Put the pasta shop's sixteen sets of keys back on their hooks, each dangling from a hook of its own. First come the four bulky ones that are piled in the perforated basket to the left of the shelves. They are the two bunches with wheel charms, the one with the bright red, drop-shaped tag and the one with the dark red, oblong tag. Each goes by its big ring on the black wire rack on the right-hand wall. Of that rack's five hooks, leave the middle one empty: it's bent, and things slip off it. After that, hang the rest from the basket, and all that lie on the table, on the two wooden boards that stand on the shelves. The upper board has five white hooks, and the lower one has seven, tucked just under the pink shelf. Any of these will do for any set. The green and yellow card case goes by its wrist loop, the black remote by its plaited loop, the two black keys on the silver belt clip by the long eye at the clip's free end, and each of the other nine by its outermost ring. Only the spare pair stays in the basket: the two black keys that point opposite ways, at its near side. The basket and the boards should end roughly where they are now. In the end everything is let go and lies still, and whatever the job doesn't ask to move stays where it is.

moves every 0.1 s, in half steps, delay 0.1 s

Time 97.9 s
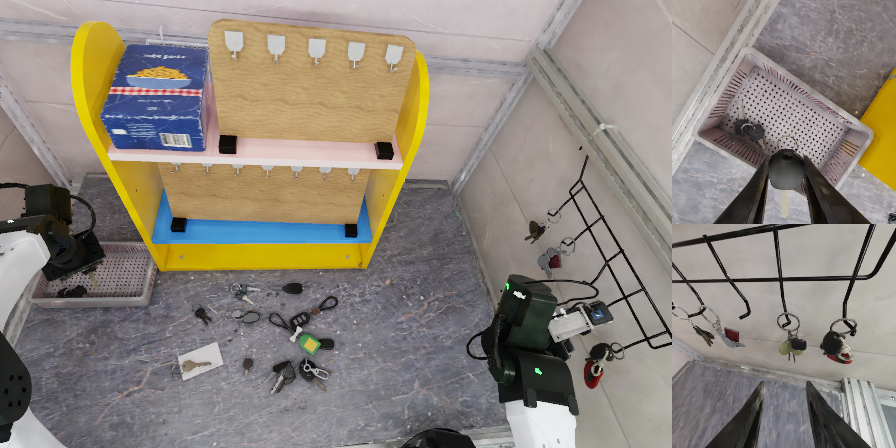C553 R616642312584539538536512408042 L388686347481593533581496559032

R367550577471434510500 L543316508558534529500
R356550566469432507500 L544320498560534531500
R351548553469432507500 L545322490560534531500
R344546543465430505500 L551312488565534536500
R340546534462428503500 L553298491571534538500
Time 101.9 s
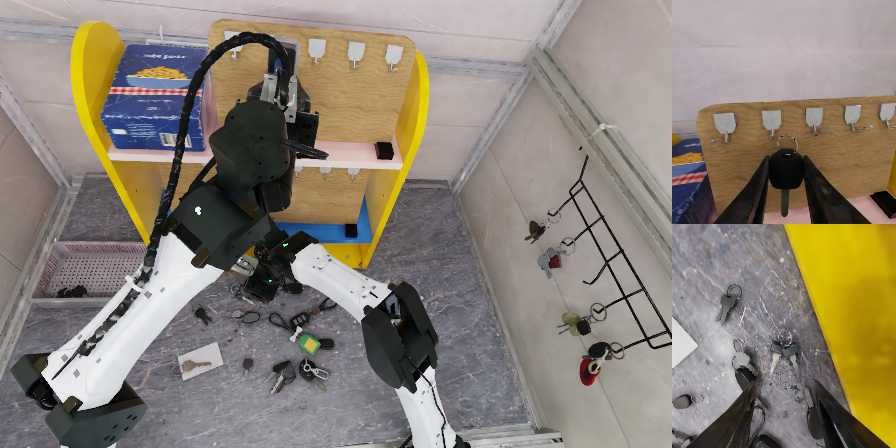C553 R475701345461591510527501596058 L489574367502488599600503498032

L495484494504500496500
L494492495
L496498498
hold
L502510504
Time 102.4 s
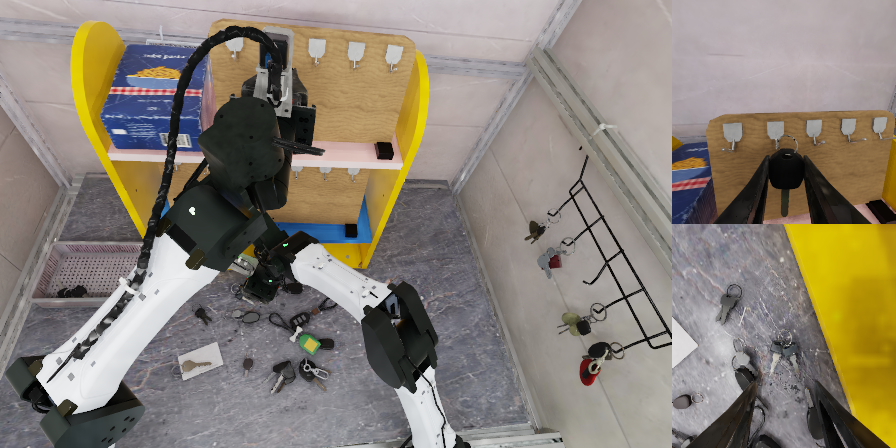C553 R475701345461591510527501596058 L488570366502484599600500498032

L503514506
L503514506
L503514506
L503514506
L503514506
L503514506
L503512506
L504510504
L504508504
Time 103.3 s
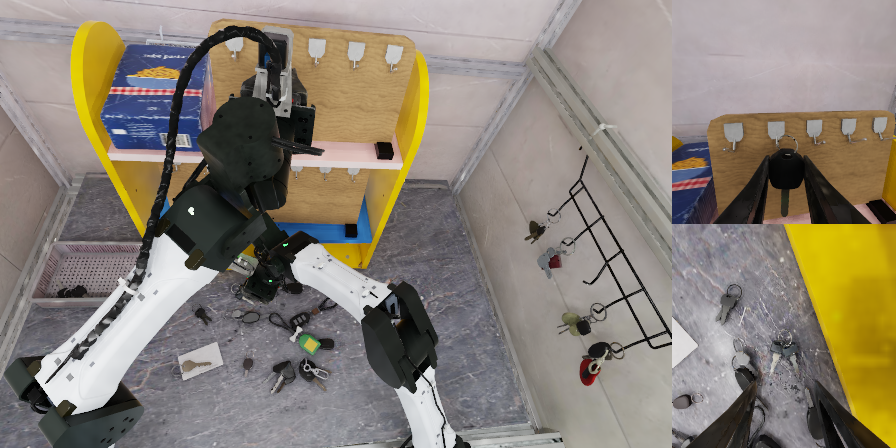C553 R475701345461591510527501596058 L488570366502485599600501498032

L504508504
L502506504
L502504502
L502504502
L502504502
R490514503 L497506510
R477528508502502498500 L490510517
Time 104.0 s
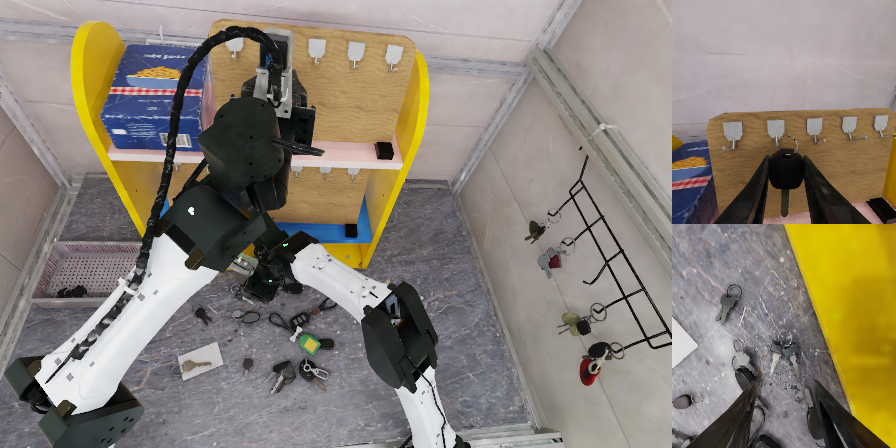C553 R475701345461592510527501596058 L488571366502485599600501498032

R469542513 L486514525
R463546513 L487518529
R463538511 L498514524
R467528511506502505500 L506508519504506498500
R469516509505502506500 L513500511504508496500
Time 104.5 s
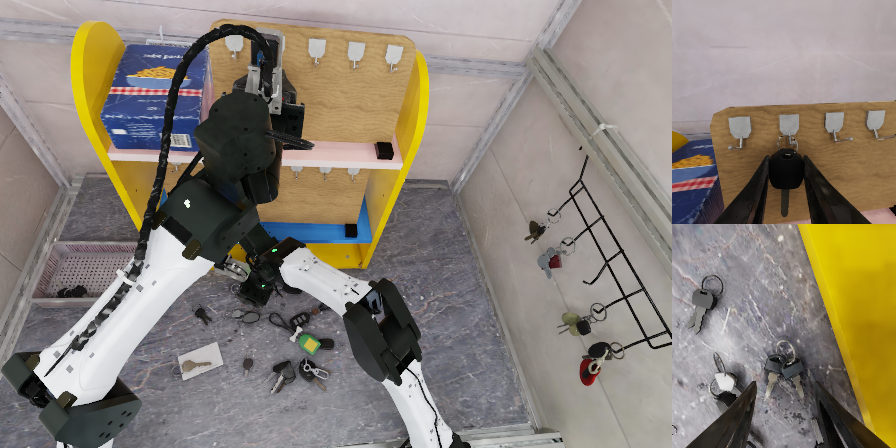C553 R472712346464593509527501596058 L484574370499488599600503501032

R471508510505500506500 L513498507504508496500
R475504506503500506500 L512496503504506496500
R484504503 L510492501506506497500
R488504499 L508490501506504497500
R490504499 L508492501504504496500
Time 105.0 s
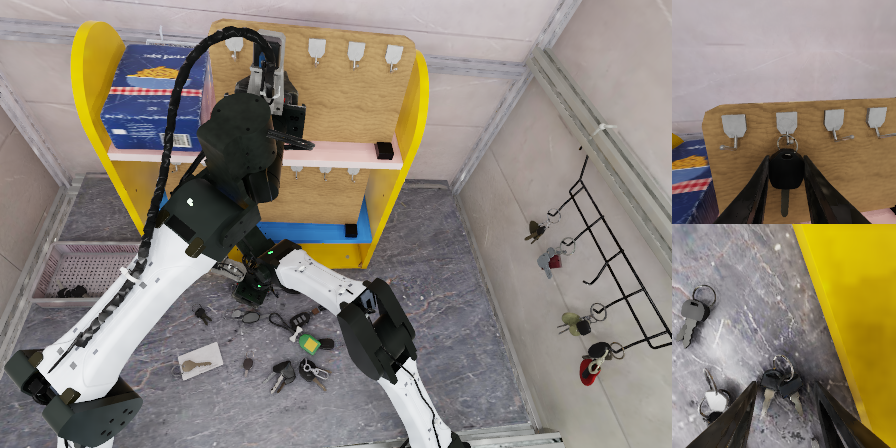C553 R470712348462592511527500596058 L485575371501488599600503500032

R490504497 L506492501504504496500
R490504497 L504494500
R490504497 L502494500
R494504497
R498504498
